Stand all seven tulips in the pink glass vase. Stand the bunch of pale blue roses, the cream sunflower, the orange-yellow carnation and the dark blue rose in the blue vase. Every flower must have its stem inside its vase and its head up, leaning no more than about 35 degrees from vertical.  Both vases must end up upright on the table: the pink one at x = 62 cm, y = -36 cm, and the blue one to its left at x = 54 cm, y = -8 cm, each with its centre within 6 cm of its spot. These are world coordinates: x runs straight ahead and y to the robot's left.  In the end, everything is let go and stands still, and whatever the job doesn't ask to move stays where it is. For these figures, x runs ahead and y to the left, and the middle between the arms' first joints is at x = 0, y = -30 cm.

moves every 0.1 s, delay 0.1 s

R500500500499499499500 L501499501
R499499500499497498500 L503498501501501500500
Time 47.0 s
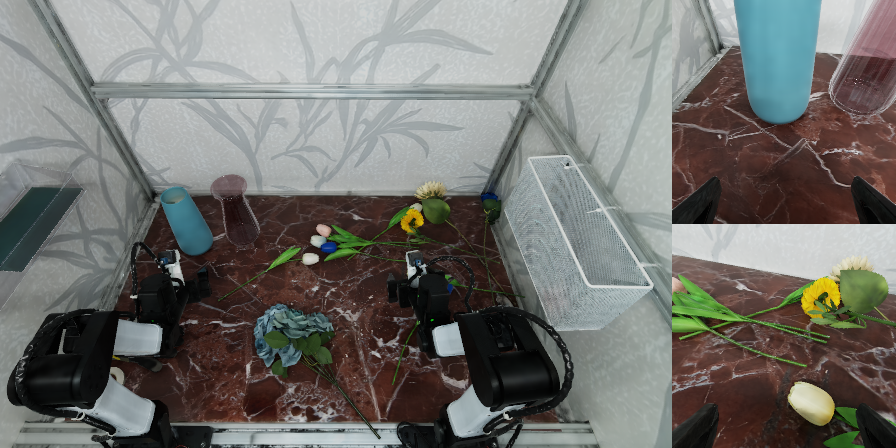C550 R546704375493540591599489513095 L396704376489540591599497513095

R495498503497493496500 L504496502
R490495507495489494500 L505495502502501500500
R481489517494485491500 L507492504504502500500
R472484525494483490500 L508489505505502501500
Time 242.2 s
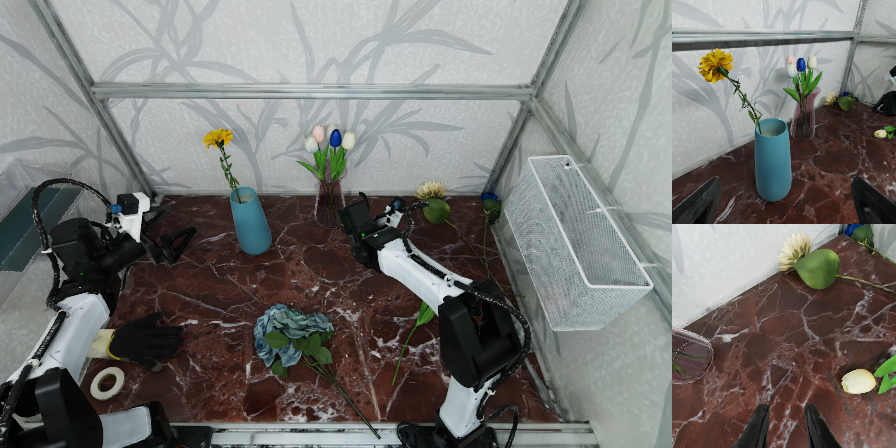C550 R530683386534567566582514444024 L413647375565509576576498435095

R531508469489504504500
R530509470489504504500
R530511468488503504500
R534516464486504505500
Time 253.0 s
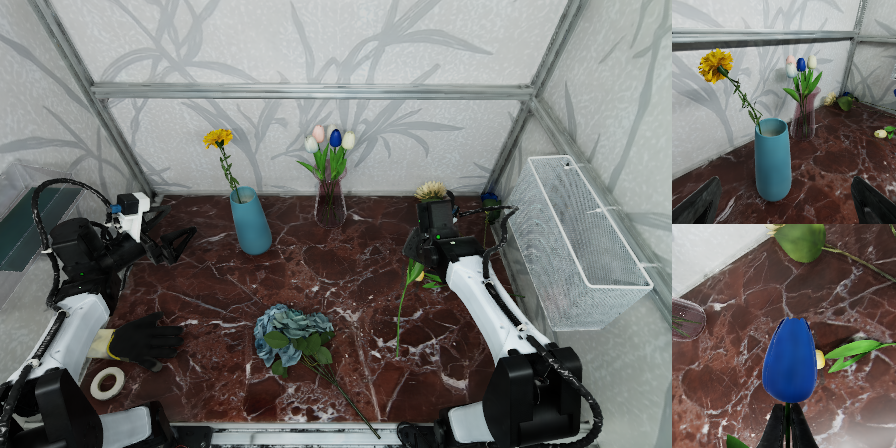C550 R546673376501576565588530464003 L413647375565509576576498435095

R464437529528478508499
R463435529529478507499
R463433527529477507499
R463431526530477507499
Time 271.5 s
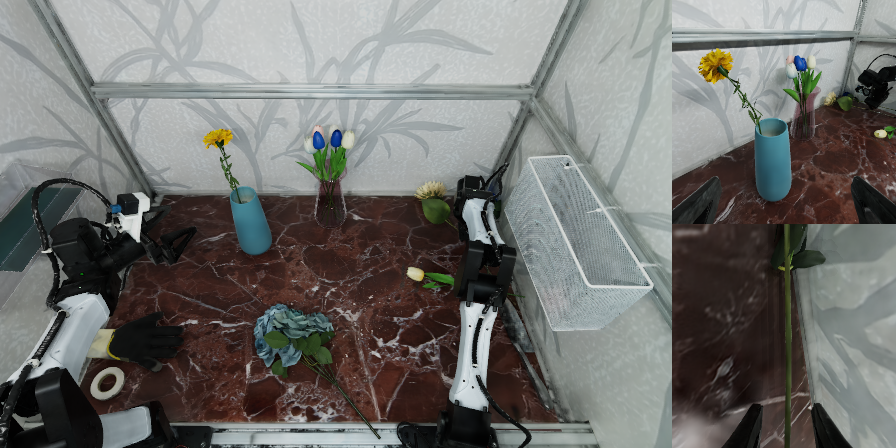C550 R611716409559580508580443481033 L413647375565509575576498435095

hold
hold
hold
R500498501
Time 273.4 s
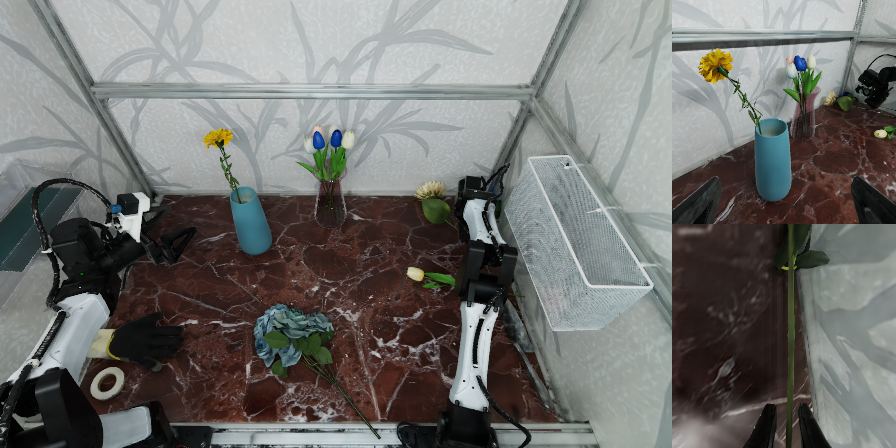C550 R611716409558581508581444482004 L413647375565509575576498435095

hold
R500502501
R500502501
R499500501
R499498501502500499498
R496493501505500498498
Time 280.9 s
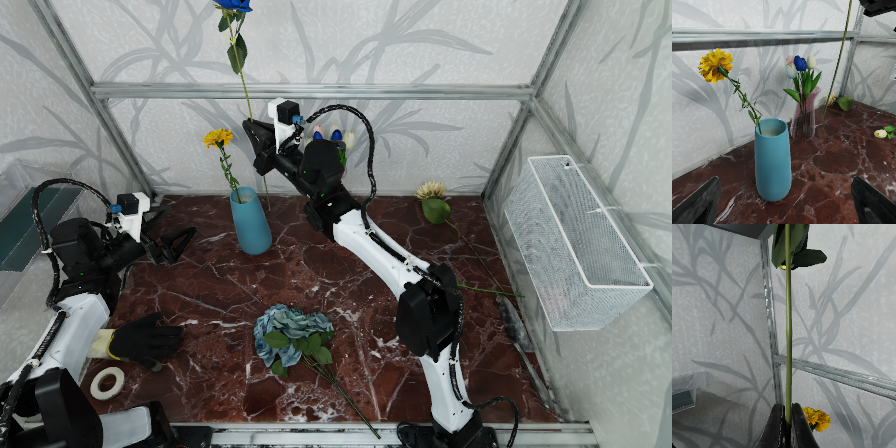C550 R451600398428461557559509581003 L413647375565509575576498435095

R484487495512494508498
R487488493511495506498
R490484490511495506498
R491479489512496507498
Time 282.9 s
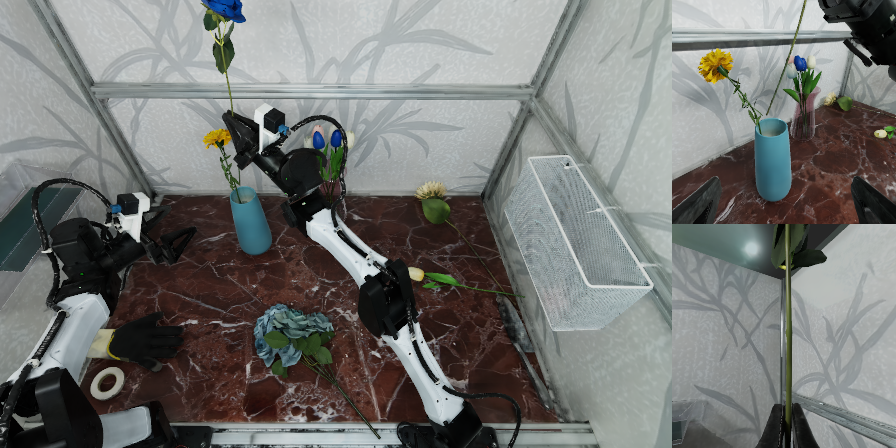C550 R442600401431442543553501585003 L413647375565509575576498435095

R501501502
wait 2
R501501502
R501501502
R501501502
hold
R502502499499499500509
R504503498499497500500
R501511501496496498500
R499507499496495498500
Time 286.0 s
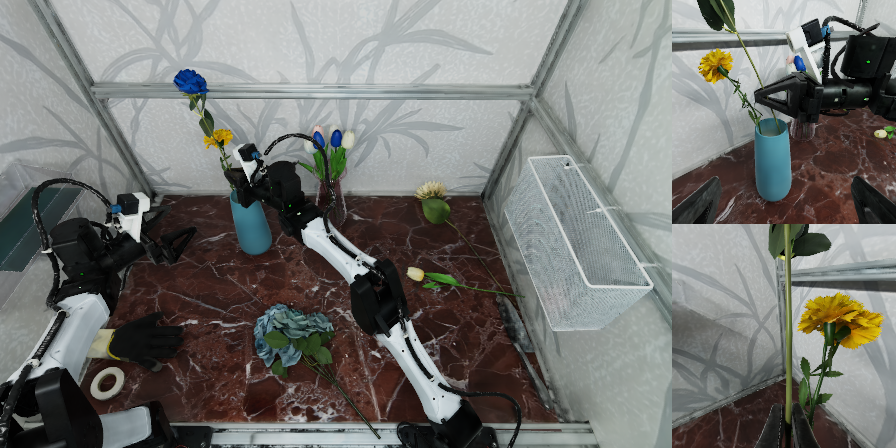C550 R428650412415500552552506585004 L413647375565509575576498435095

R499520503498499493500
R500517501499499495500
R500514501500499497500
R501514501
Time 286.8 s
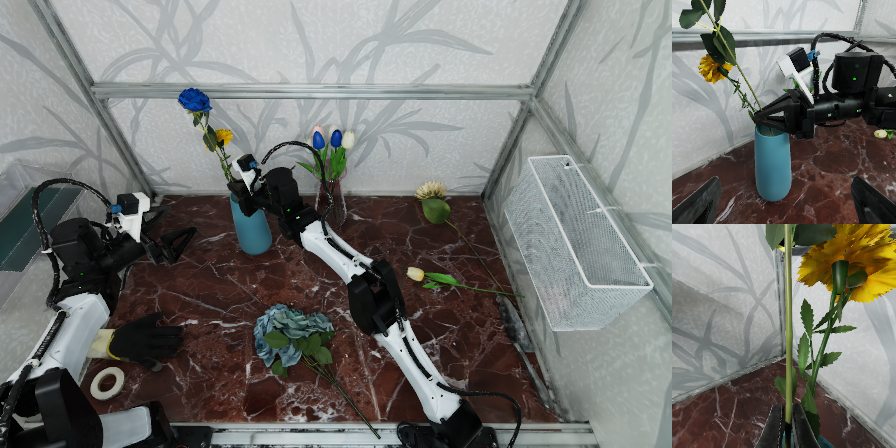C550 R428660413415507552552505585004 L413647375565509575576498435095

R502495500
R502495500
R502495500
R502496500
R502496500
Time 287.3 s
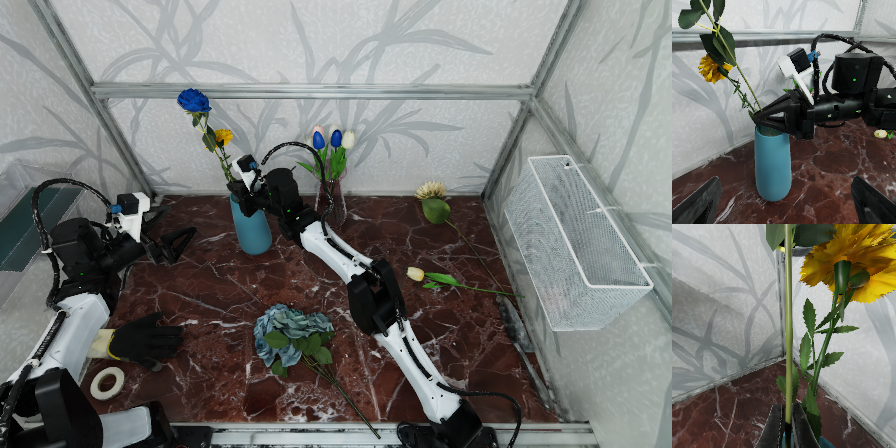C550 R427660413414506551551505586004 L413647375565509575576498435095

R502496501
R503496501
R503496501
R503496501
R502496501
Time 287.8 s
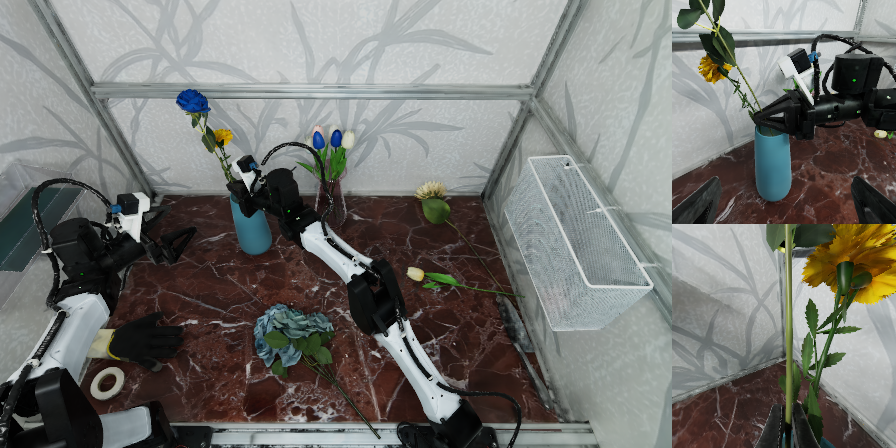C550 R427660413414506550551504586004 L413647375565509575576498435095

R502496500
R502496500
R501496500
R501497500
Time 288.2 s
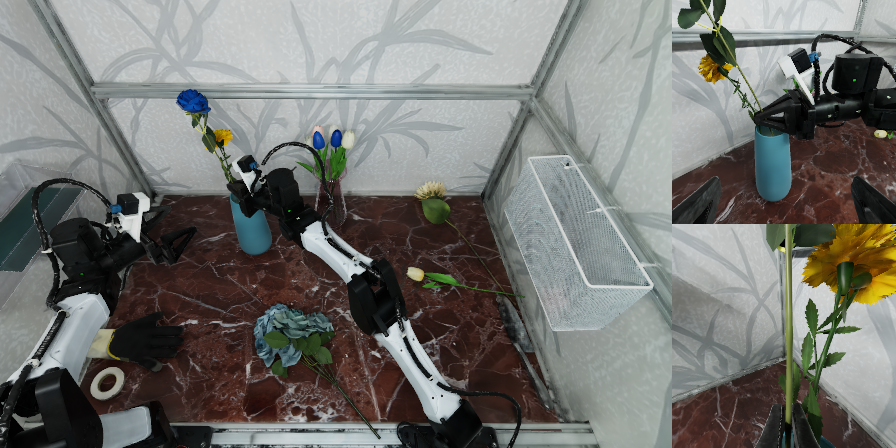C550 R428660413414506550551504586004 L413647375565509575576498435095

R500497500
R501497500
R501497500
R500497500
R500497500
R500497500
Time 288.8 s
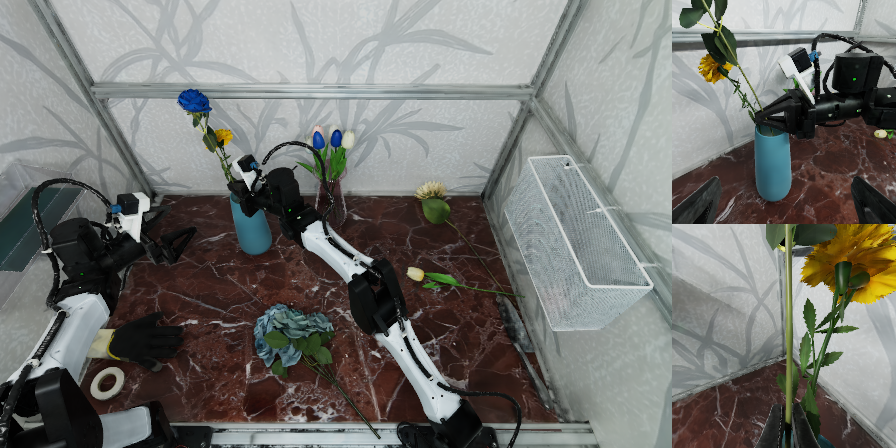C550 R428660413414507550551504586004 L413647375565509575576498435095

R500497500
R500497500
R500497500500501500525
R500497500500501500525
R499496499500500501515
R498494498
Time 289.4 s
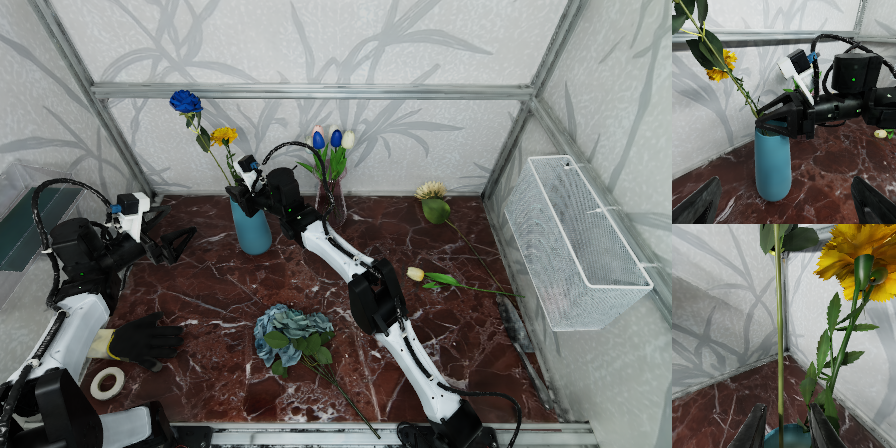C550 R428661413415508551552505585028 L413647375565509575576498435095

R498494498
R498494498
R500494497
R502495495
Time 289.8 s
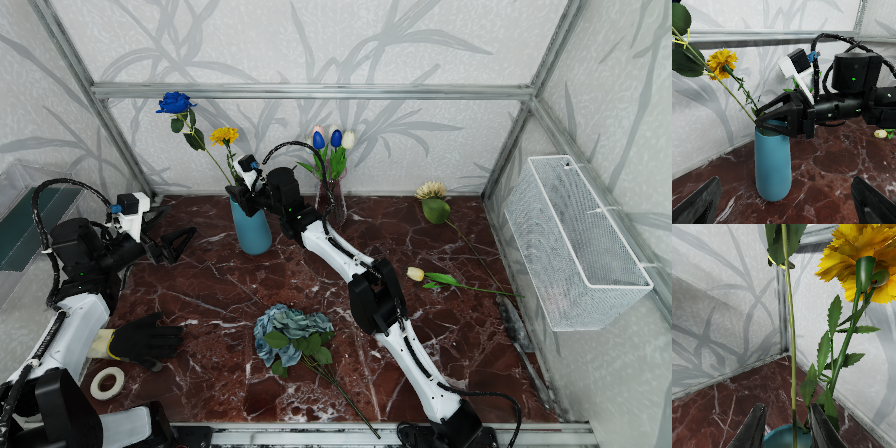C550 R428660413415508551552505585028 L413647375565509575576498435095

R511496490
R519498486
R529498482
R536493481503500502500
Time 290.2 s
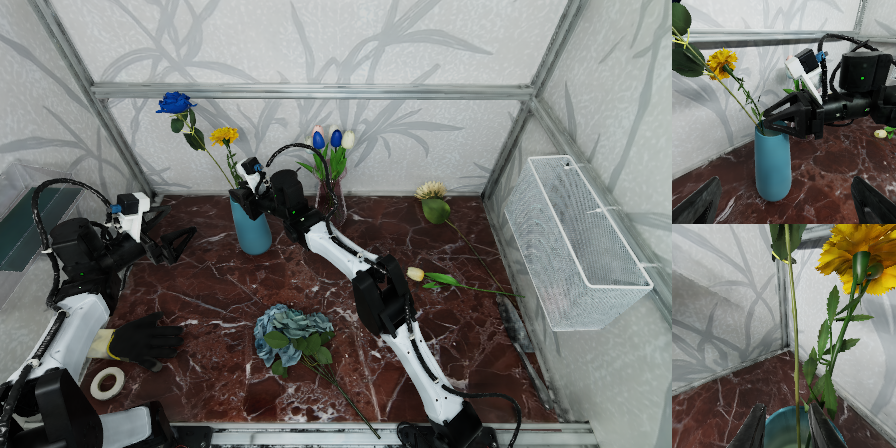C550 R434661409415510552553505585028 L413647375565509575576498435095

R531493483503499503500
R531496485503498501500
R532503485501496498500
R535514484499496495500
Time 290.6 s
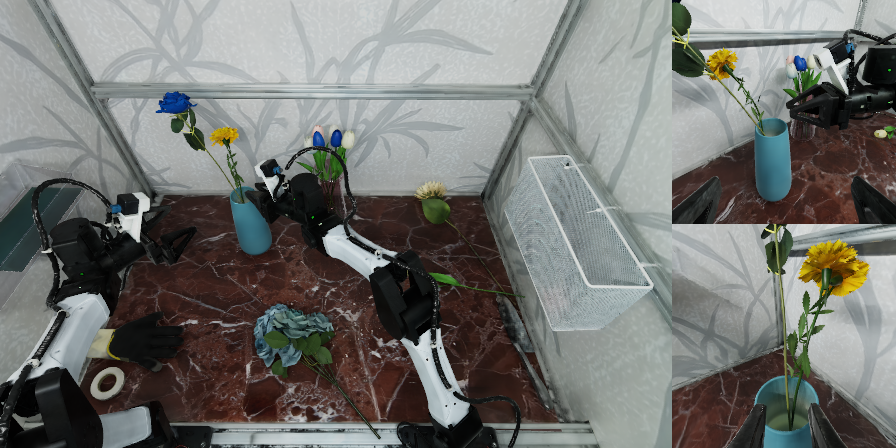C550 R446658405416509553554505584028 L413647375565509575576498435095

R538518486497495492500
R538520487497495490500
R538523486496494489500
R525524487496494491500
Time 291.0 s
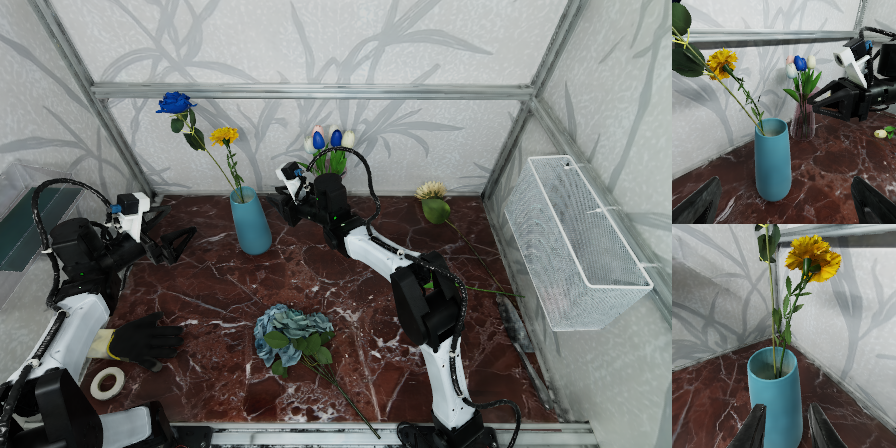C550 R460658403416516553554502584028 L413647375565509575576498435095

R525528485494494489500
R528532484493494488500
R535536482491494486500
R527529486492494489500
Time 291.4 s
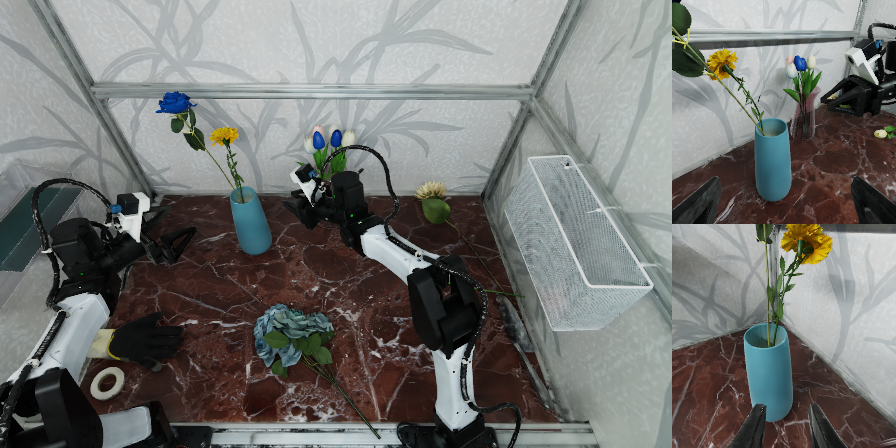C550 R469661400417525550552500586028 L413647375565509575576498435095

R529529486492494489500
R530532483491493488500
R536535480490493486500
R527531482491494489500
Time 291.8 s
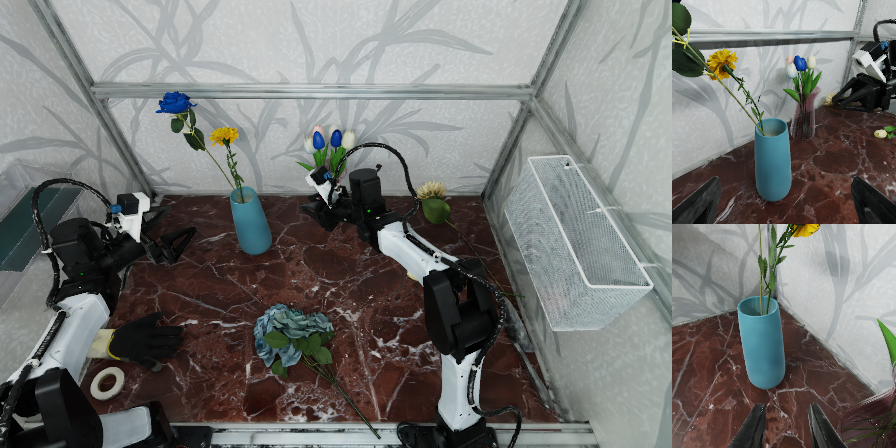C550 R480664399419535548550498586028 L413647375565509575576498435095

R528531482491494488500
R529534480490493487500
R536537478488493486500
R527530481490493489500
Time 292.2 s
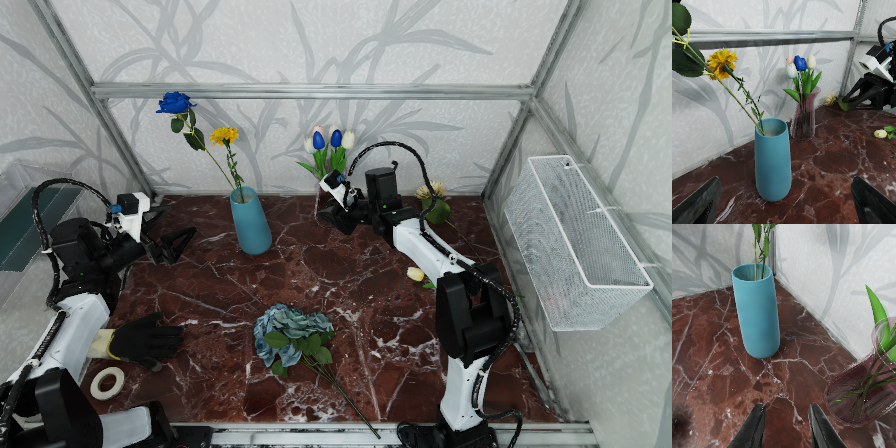C550 R491668396423546545549496587028 L413647375565509575576498435095

R529527481490493489500
R529525480491492489500
R535524480490492488500
R525519482492493491500
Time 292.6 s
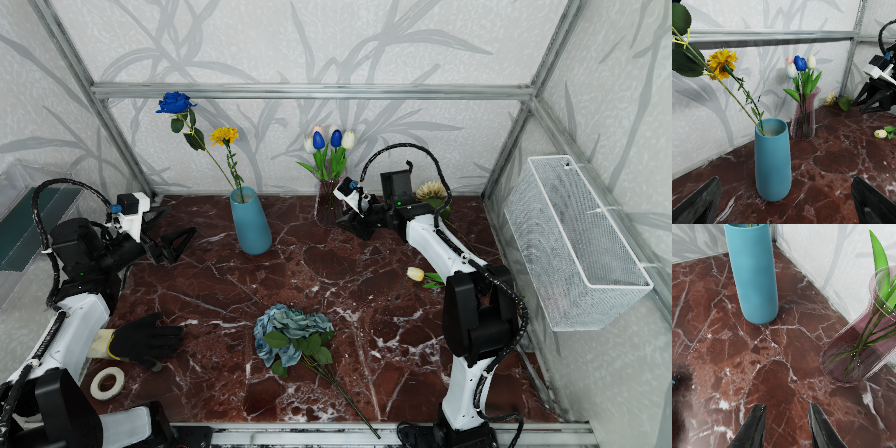C550 R502674394429558540546496588028 L413647375565509575576498435095

R527519482491493491500
R528522480490493490500
R535525479490493488500
R527524483490495491500
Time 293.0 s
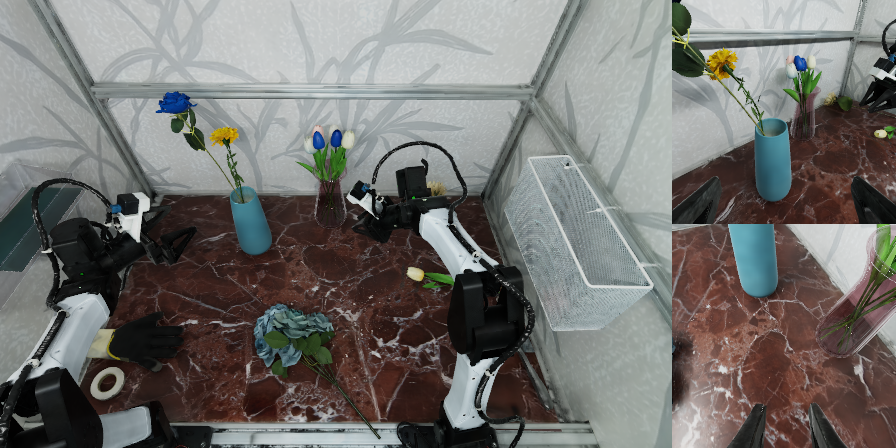C550 R512675391434566536543494590028 L413647375565509575576498435095

R529528482489495489500
R531530482489494488500
R537533482488494487500
R529533484488496490500
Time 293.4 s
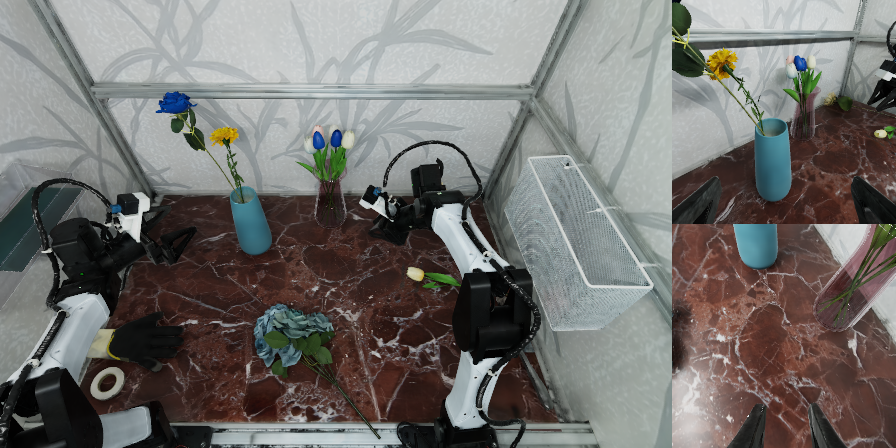C550 R523676389441573533540491591028 L413647375565509575576498435095

R530538483486496489500
R530542482485495489500
R536544482484495487500
R528540484485496491500
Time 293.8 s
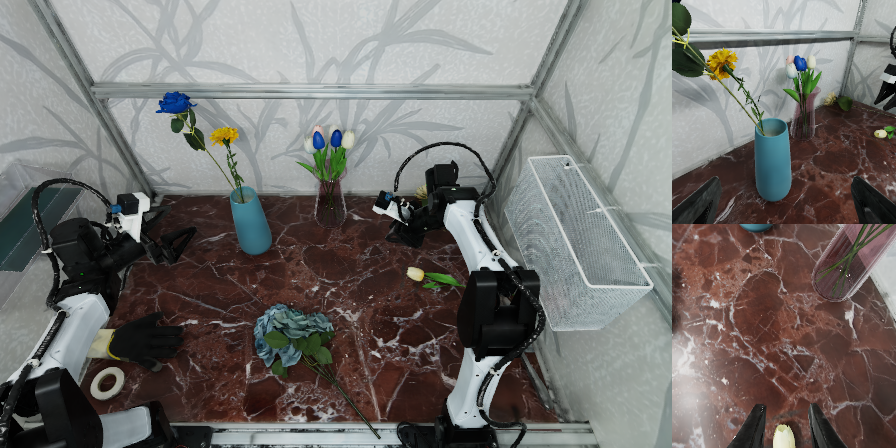C550 R535681387451582529538490592028 L413647375565509575576498435095

R530540483485496490500
R531540482485495490500
R536541481484495489500
R527538483485496492500
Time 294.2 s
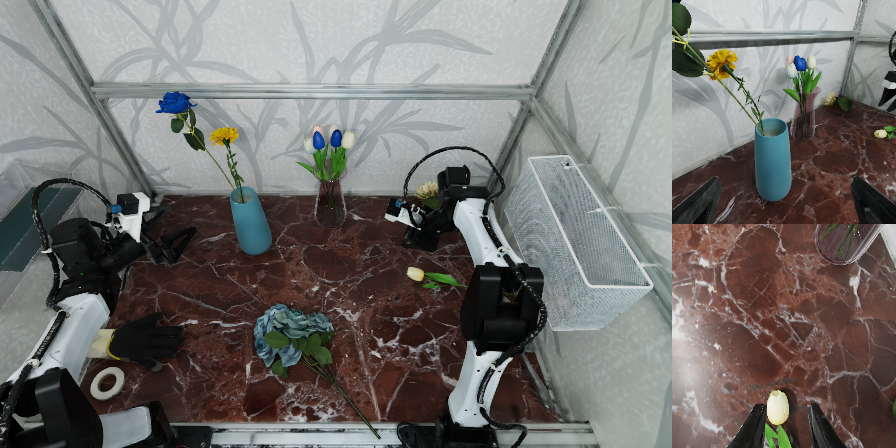C550 R544685385459587525535490593028 L413647375565509575576498435095

R528539481485496492500
R529540480485495491500
R533541480485495491500
R527538482485496493500
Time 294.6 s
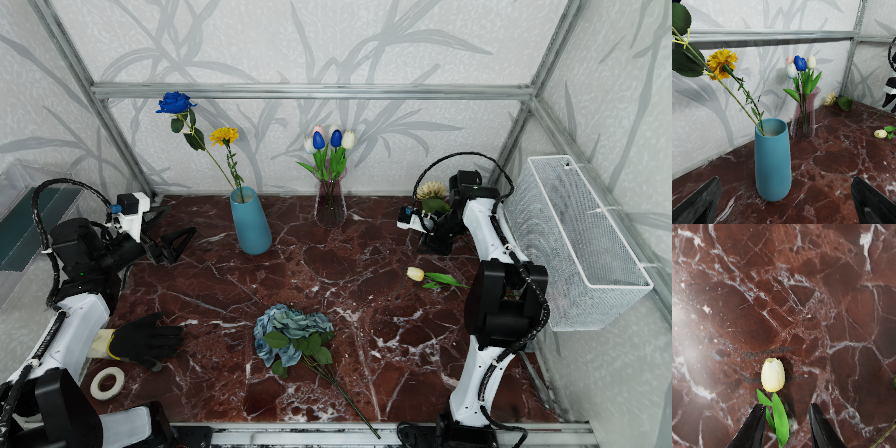C550 R554690383468592521533490594028 L413647375565509575576498435095

R523536482486497494500
R517533483486497495500
R515532482487497496500
R513533482486497498500
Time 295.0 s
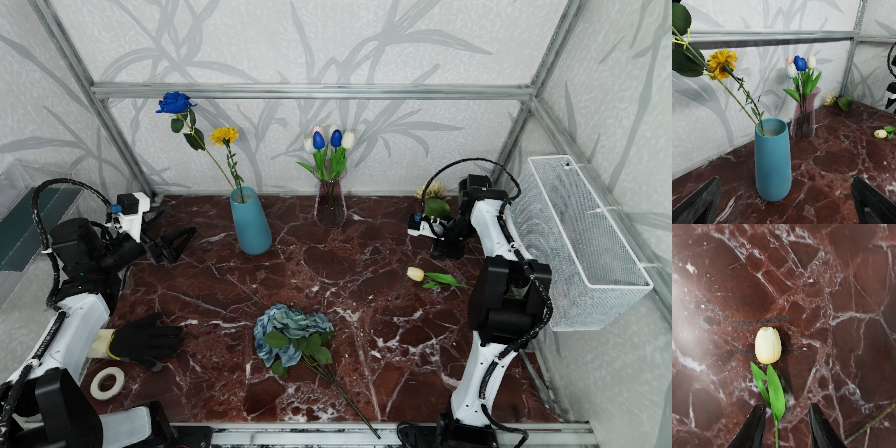C550 R562693382475595518531490594028 L413647375565509575576498435095

R511533482486498499500
R508532483486498500500
R505531483487498500500
R504529483487498500500
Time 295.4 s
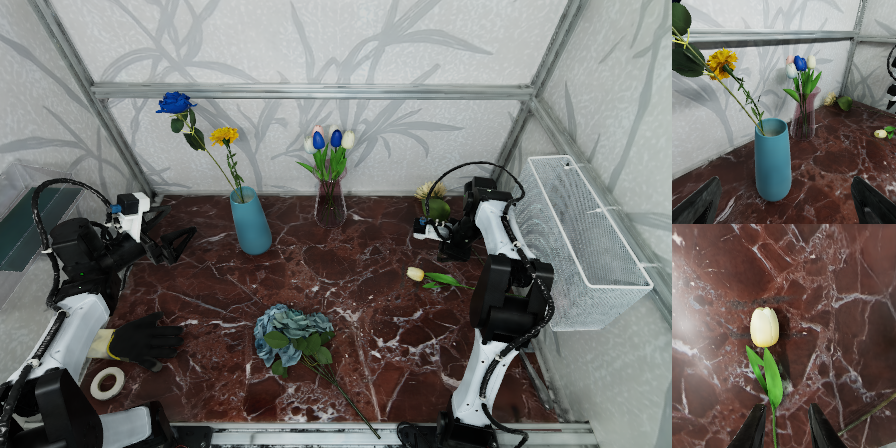C550 R567695382479596516530490595028 L413647375565509575576498435095

R504529483487498501500
R504530482487498501500
R502529483487498502500
R499528483487499502500
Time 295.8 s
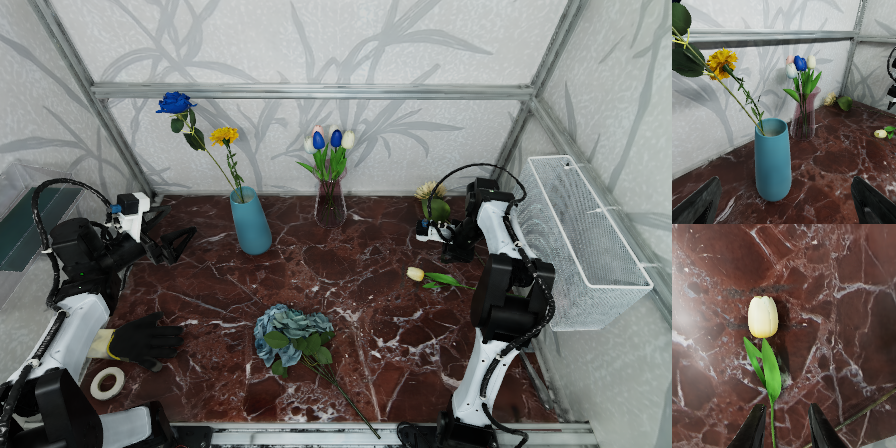C550 R569696381482597516529490595028 L413647375565509575576498435095

R496527483487499503500
R495527484487499503500
R495527484487499504500
R495527484487499504500
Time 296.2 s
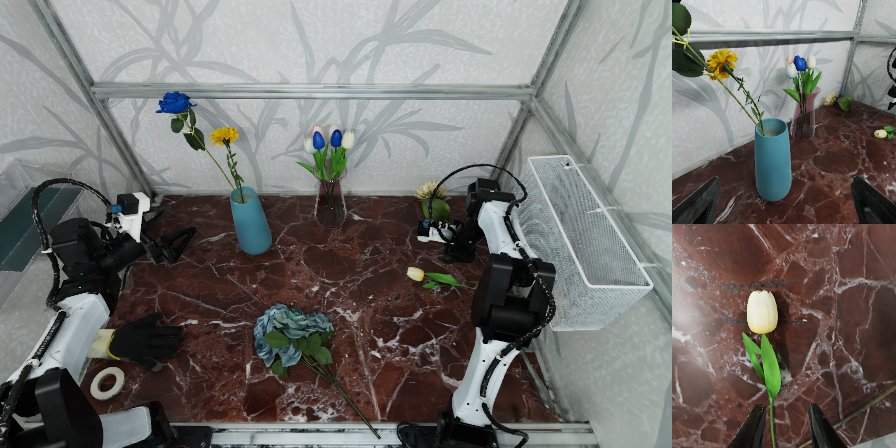C550 R569697381482597514529491595028 L413647375565509575576498435095

R495523485489499504500
R495513488493499503500
R496505492496499502500
R497501496
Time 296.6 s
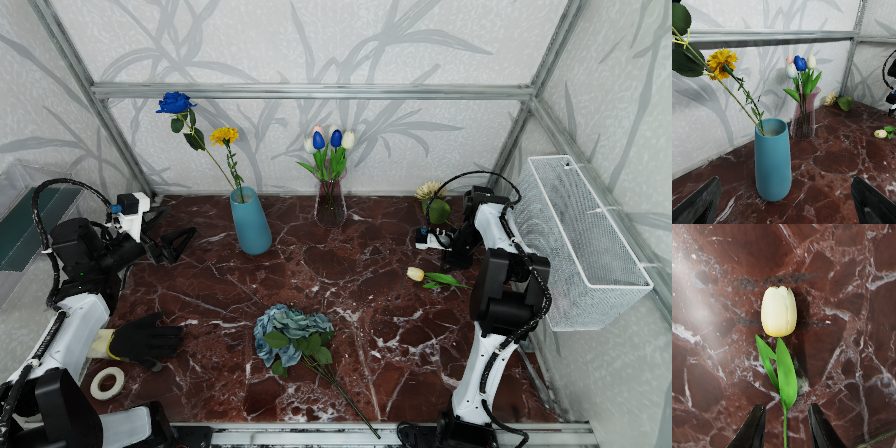C550 R569703378480598505529501596028 L413647375565509575576498435095

R498500498
hold
hold
hold
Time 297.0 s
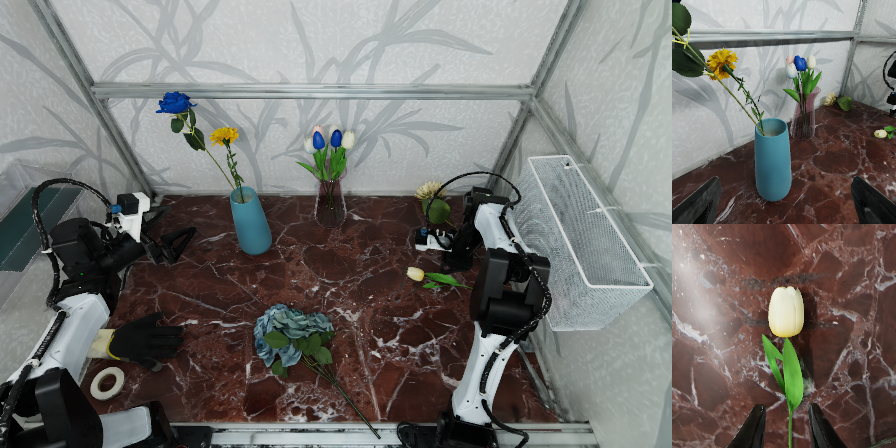C550 R568703377479598504528502596028 L413647375565509575576498435095

hold
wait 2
R499503501
R499506501
R496513501
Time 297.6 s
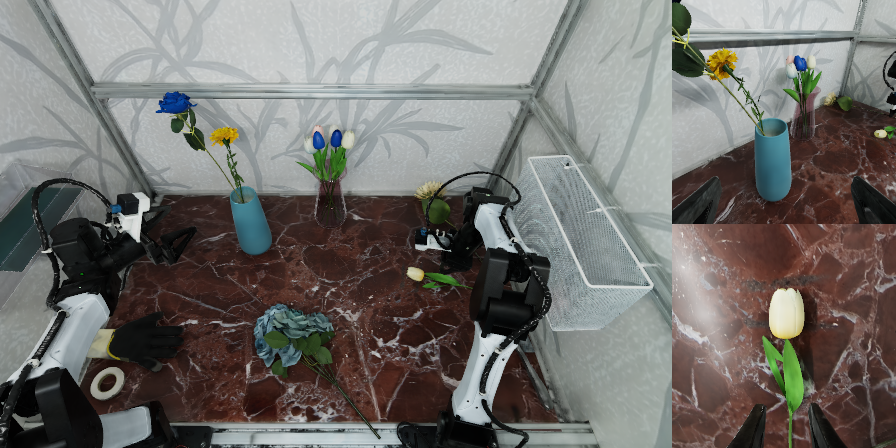C550 R568703377479598504528502596028 L413647375565509575576498435095

R494520502
R493527504501499500500
R493528506
R492524508503499499500
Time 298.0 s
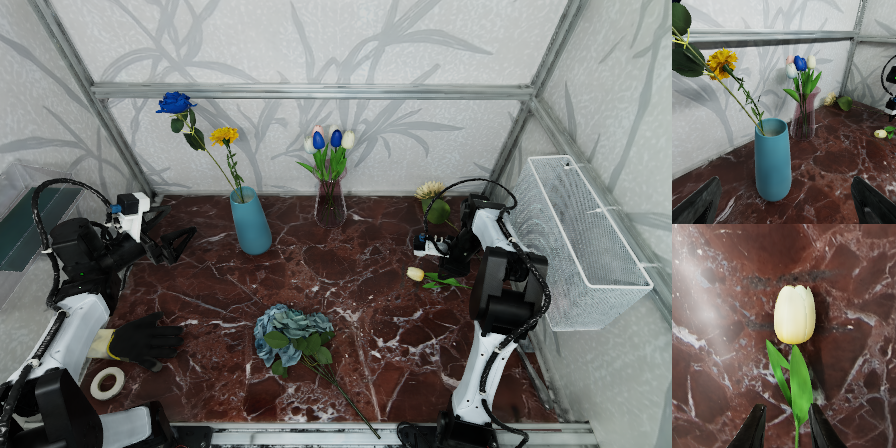C550 R568710375478598502528505596028 L413647375565509575576498435095

R492520509504499499500
R493515509504499499500
R494513509504500499500
R495511507
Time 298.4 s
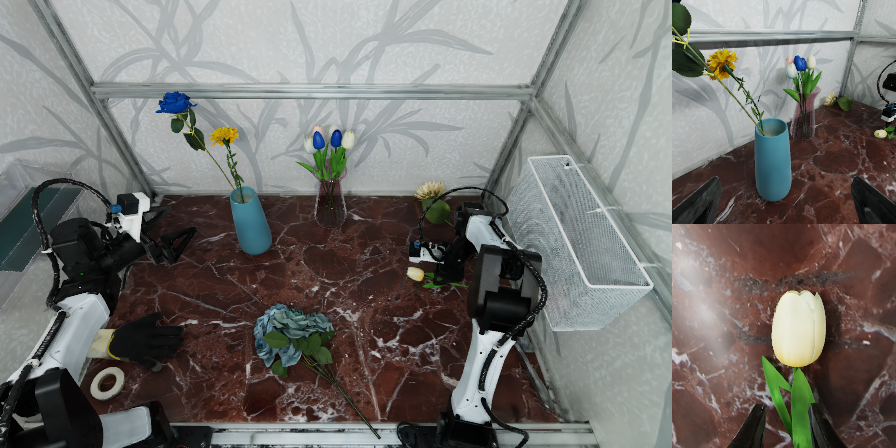C550 R566716376479598502526503596028 L413647375565509575576498435095

R495511506
R495510506
R495510506
R495511505
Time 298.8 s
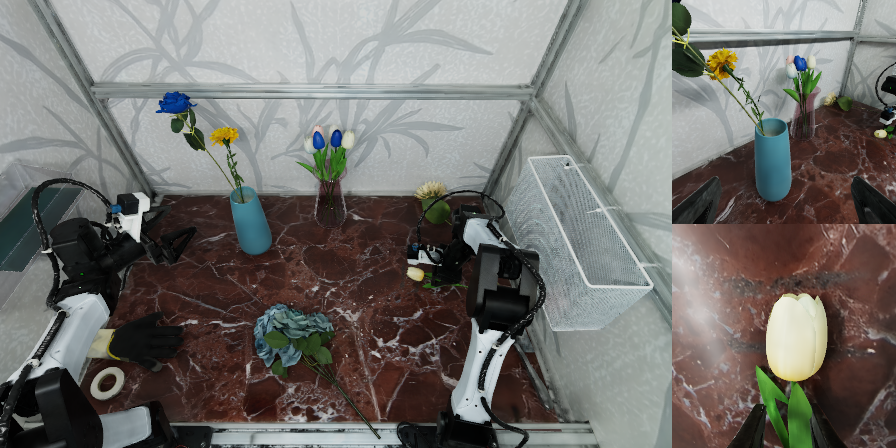C550 R565718377479598503526502596028 L413647375565509575576498435095

R495508504
R496505504
R497502504
R497501504
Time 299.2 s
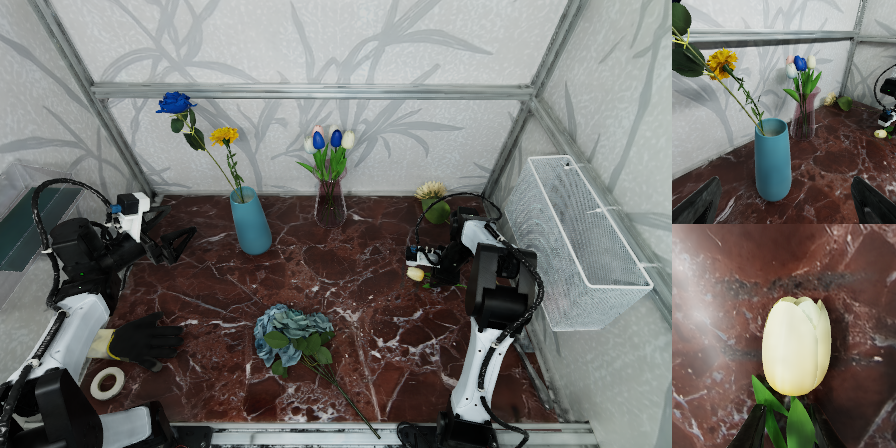C550 R565720377479598504526502596028 L413647375565509575576498435095

R497501503
R497501503
R497501502
R498501501
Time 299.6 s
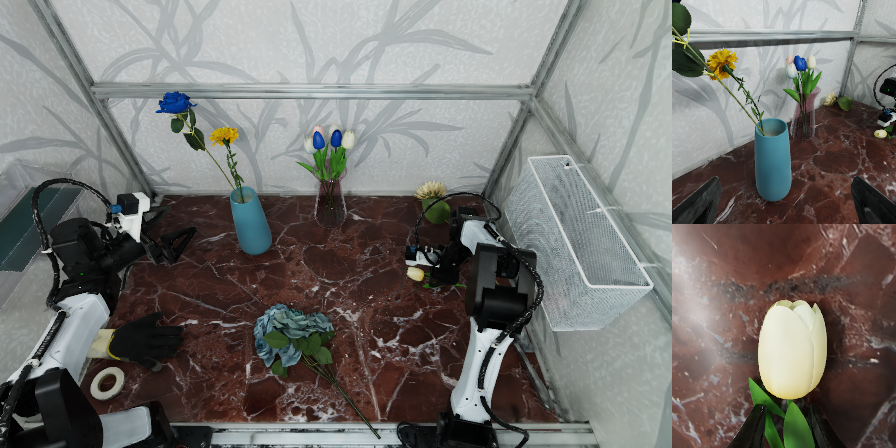C550 R564720378479598505526501596028 L413647375565509575576498435095

hold
hold
hold
hold
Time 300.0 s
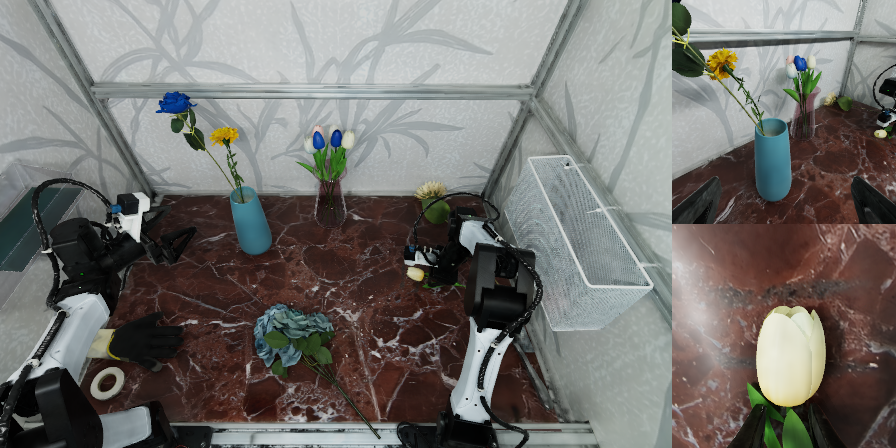C550 R564721378479598505527501596028 L413647375565509575576498435095

hold
R501499500500500500472
R501499500500500500472
R500499500500500500489
hold
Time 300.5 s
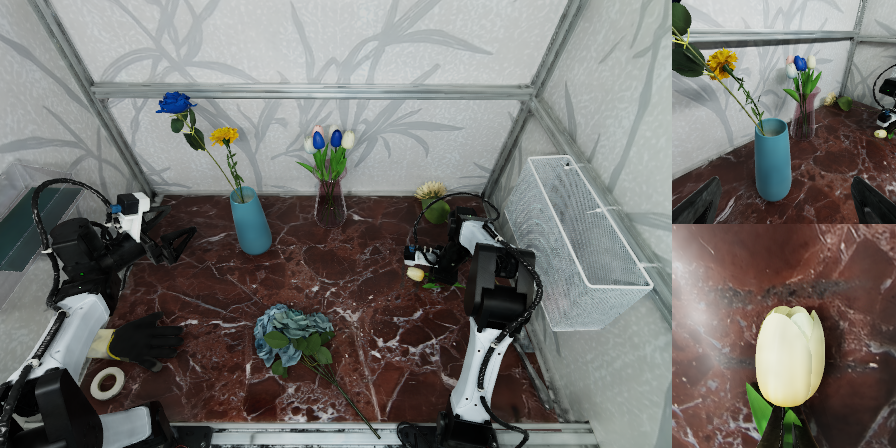C550 R564721378479598505527501596003 L413647375565509575576498435095

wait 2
R500498500
R501496500
R500489500
R499482500
R492467500
R486454502
R480442502
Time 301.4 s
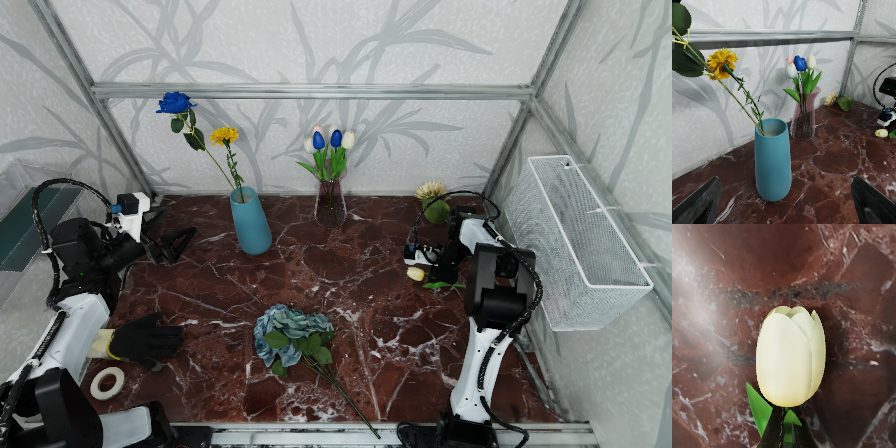C550 R563717377479598502527504596003 L413647375565509575576498435095

R477434501
R485446499
R493463496
R499480494
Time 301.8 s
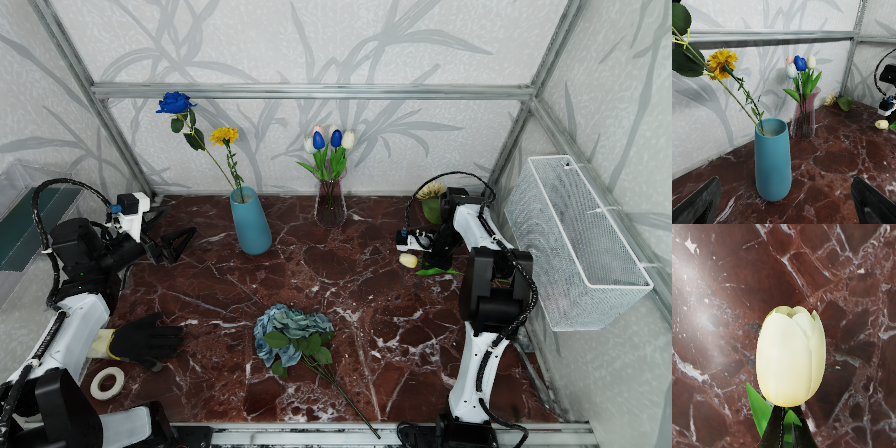C550 R556704379479598504525501597003 L413647375565509575576498435095

R501487495
R502487499
R502487500
R501487501
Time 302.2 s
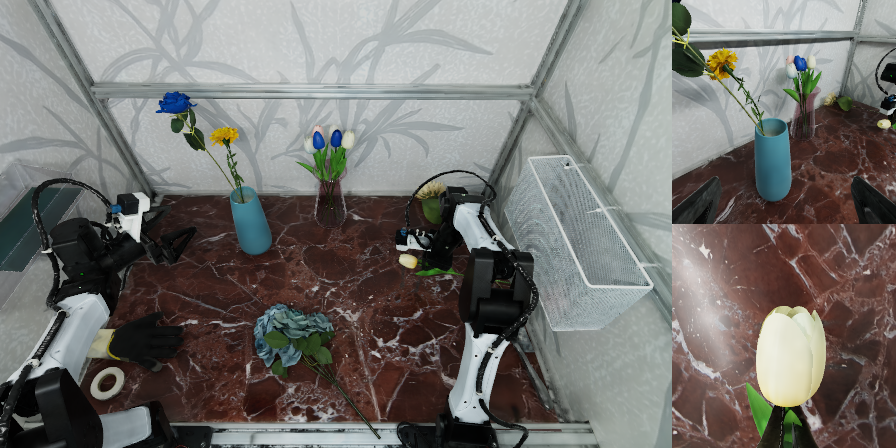C550 R556704377479598502526504596003 L413647375565509575576498435095

R501488502
R501491503
R501495503
hold
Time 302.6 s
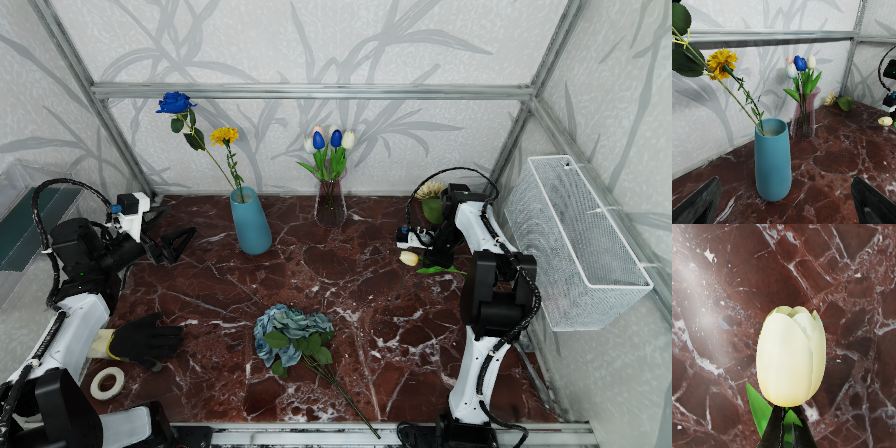C550 R556700378479598505527501596002 L413647375565509575576498435095

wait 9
R498498501501501501499
R496494503502502502499
R490482507505504505499
R484471512509507509499
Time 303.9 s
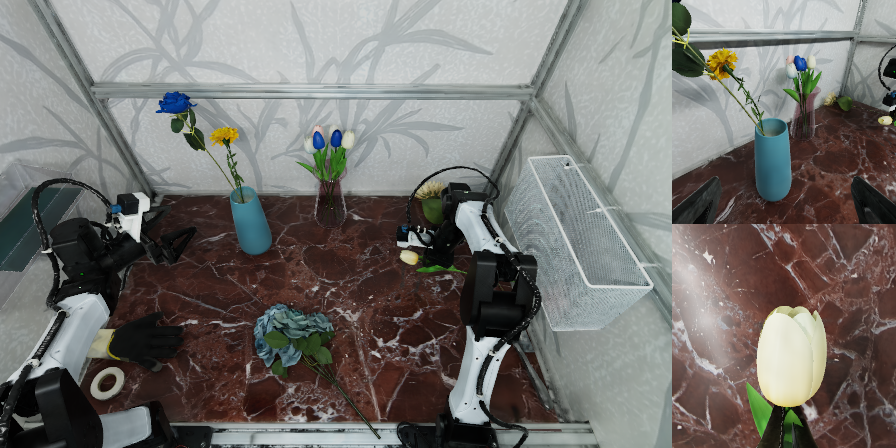C550 R556700378479598505528501596002 L413647375565509575576498435095

R476456517514510513499
R470445520517512516499
R465439524519513518499
R463439526520514519499
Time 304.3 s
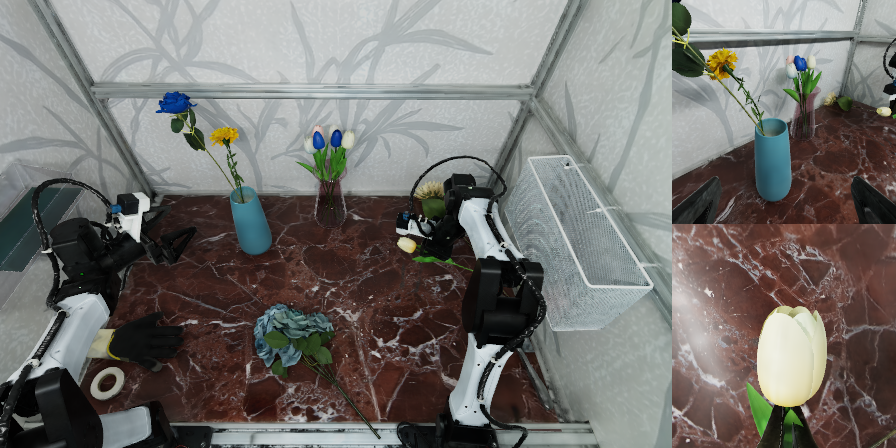C550 R551687383471594520539492592003 L413647375565509575576498435095

R463441526520514520499
R464442526519514521499
R464442527520514521499
R465442527520514521499
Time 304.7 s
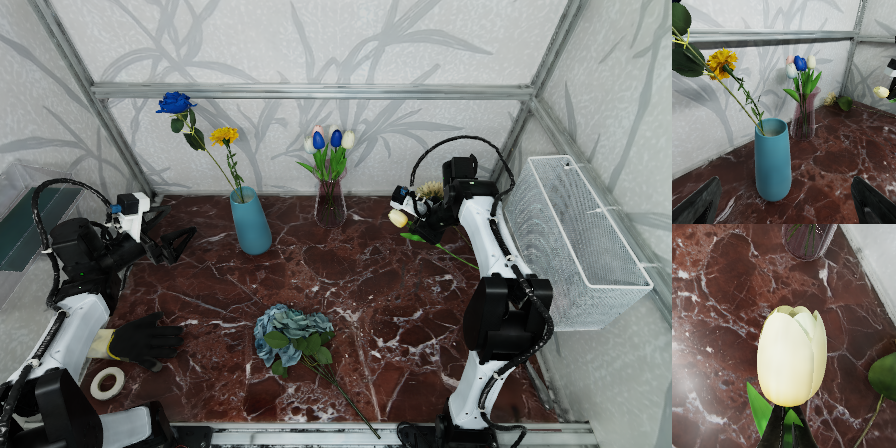C550 R542671389462583541554484583003 L413647375565509575576498435095

R465442527520514521499
R466442527520514520499
R467441528520514520499
R469440528520515520499
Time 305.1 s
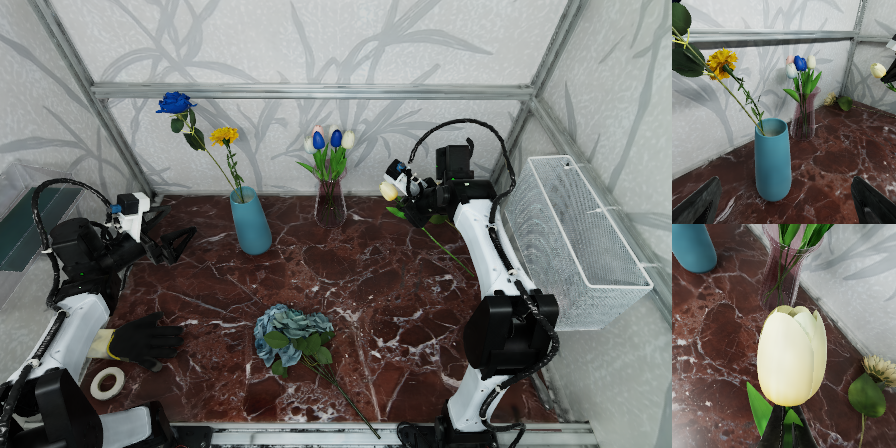C550 R532655395456568559567481572003 L413647375565509575576498435095

R471439529521516520499
R474436529522517519499
R475433529523517519499
R476430529524517519499
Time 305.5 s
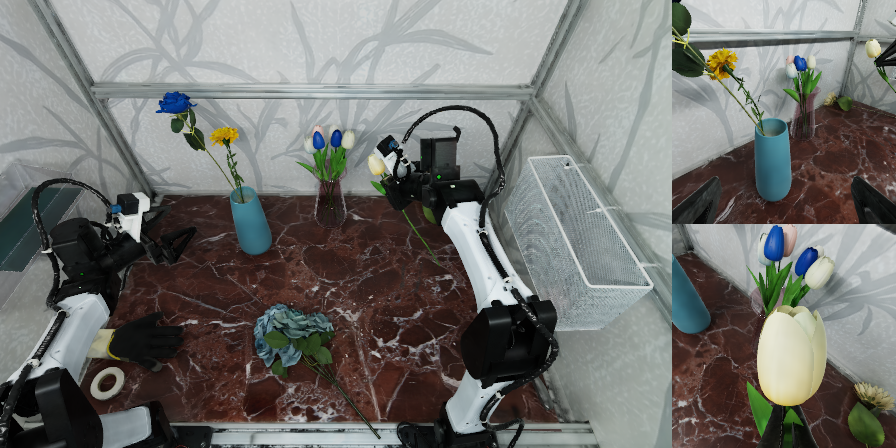C550 R522642401456551574579483559003 L413647375565509575576498435095

R477425529525518519499
R478420529526518520499
R478422530526519520499
R478430533524519520499
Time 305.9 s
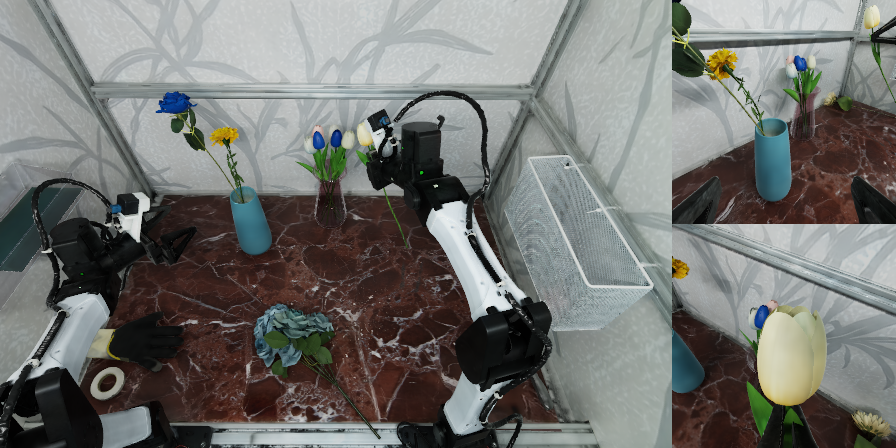C550 R513621406461528587588485544002 L413647375565509575576498435095

R479440534522519520499
R480444534521519519499
R482444532521519519499
R483442530522518520499
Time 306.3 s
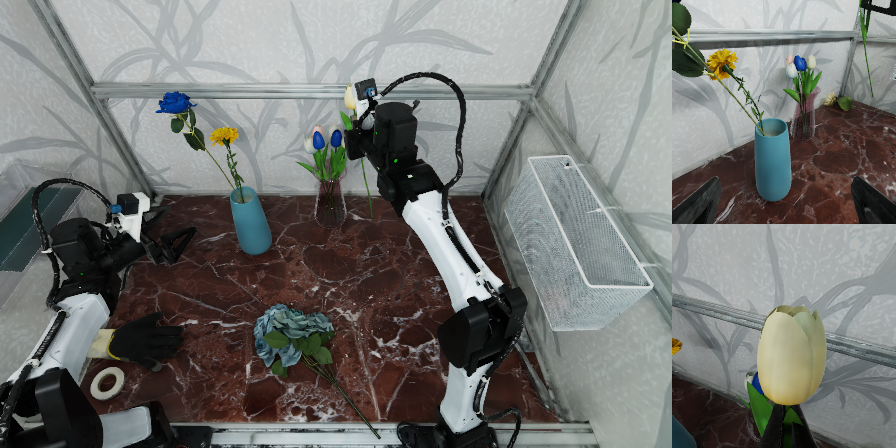C550 R504606414472507596595493529002 L413647375565509575576498435095

R486458531523514518499
R490477532521511516499
R494493531518508512499
R496496523514505509499
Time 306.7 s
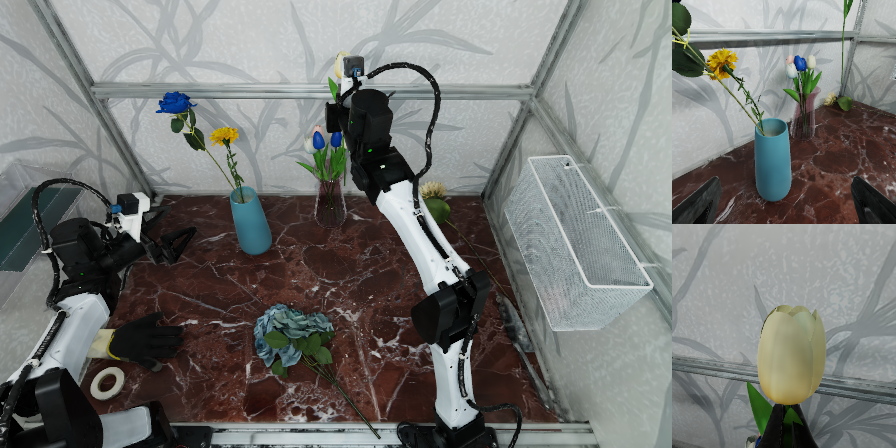C550 R499597423482488598598501518003 L413647375565509575576498435095

R496494517514503508499
R497488512514502508499
R498486511515502508499
R497491512513502507499
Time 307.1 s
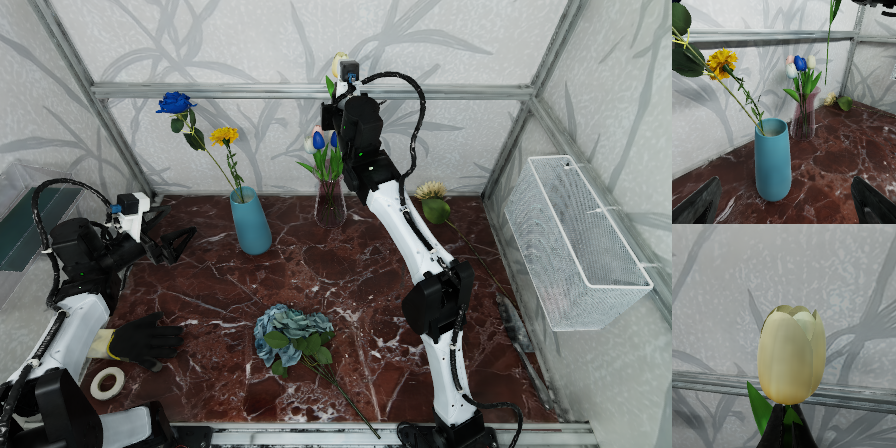C550 R497597427484479597598503517003 L413647375565509575576498435095

R497498512511502506499
R497500512510502506499
R497501512510501505499
R498499511510501505499
